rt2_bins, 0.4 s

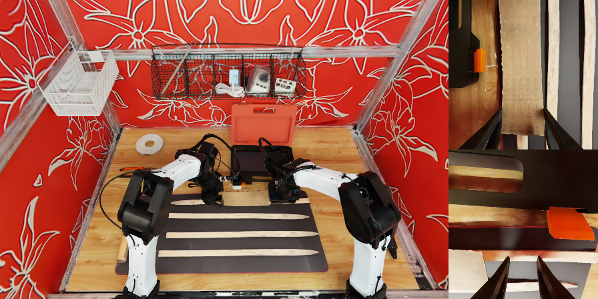R 346 -133 24, 17 -2 -99, 0 -100 2, 38. L 349 89 44, -3 -40 -91, -100 0 3, 58. Camera -124 69 875, 65 0 -76, -1 -100 -1

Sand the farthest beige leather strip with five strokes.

0 128 128 125 128 127 128 156 127 132 118 128 128 128 142
